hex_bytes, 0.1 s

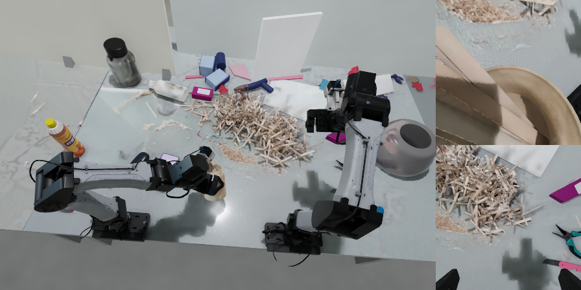R 338 629 448, 1 89 46, 100 0 -3, 95. L -10 820 333, 59 77 25, 77 -44 -46, 80. Camera 940, 1 86 51, 100 -1 0

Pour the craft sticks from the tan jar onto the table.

80080080080080080000078C87781B7D77BC81F975
